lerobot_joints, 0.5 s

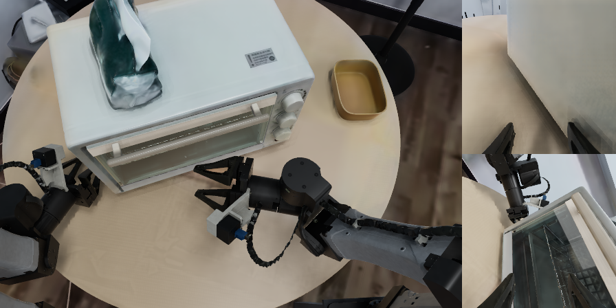R joints 41 92 31 54 -34 -63, 249 31 169, 26 96 -11, 52 -4 85, 55. L joints 11 105 10 74 31 -2, 343 289 49, 89 -35 -31, -29 -93 21, 56. Camera 58 -3 730, 40 -4 -92, -5 -100 2
{"right_j1.pos": 41.0, "right_j2.pos": 92.3, "right_j3.pos": 30.6, "right_j4.pos": 54.2, "right_j5.pos": -33.8, "right_j6.pos": -63.5, "right_grip.pos": 60, "left_j1.pos": 10.7, "left_j2.pos": 105.0, "left_j3.pos": 10.4, "left_j4.pos": 73.9, "left_j5.pos": 30.5, "left_j6.pos": -2.2, "left_grip.pos": 60}

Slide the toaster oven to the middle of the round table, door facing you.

{"right_j1.pos": 49.1, "right_j2.pos": 108.7, "right_j3.pos": 39.2, "right_j4.pos": 64.0, "right_j5.pos": -25.6, "right_j6.pos": -37.1, "right_grip.pos": 60, "left_j1.pos": 11.4, "left_j2.pos": 107.3, "left_j3.pos": 11.0, "left_j4.pos": 76.8, "left_j5.pos": 30.6, "left_j6.pos": -1.9, "left_grip.pos": 60}
